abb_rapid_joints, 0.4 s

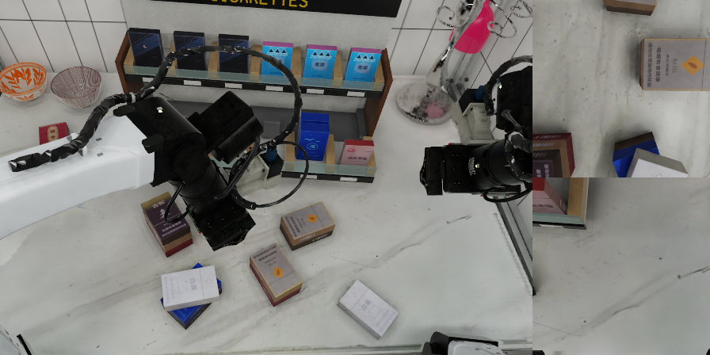R joints -8 63 66 -62 -4 -7, 264 -330 221, 50 -1 -87, -1 -100 0, 84. L joints -51 94 82 -61 2 11, 224 21 166, 14 -24 -96, -88 -47 -1, 73. Camera -120 3 742, 59 -7 -80, -5 -100 5
T_ROB_R: MoveAbsJ [-7.7,63.0,65.8,-62.5,-3.6,-6.5], vmax, fine, tool0;
T_ROB_R: g_MoveTo 83.6;
T_ROB_L: MoveAbsJ [-50.7,93.6,81.6,-61.0,1.8,10.8], vmax, fine, tool0;
T_ROB_L: g_MoveTo 72.6;

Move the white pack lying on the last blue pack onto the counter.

T_ROB_R: g_MoveTo 84.2;
T_ROB_L: MoveAbsJ [-54.8,91.3,78.1,-74.6,-0.7,25.0], vmax, fine, tool0;
T_ROB_L: g_MoveTo 73.9;
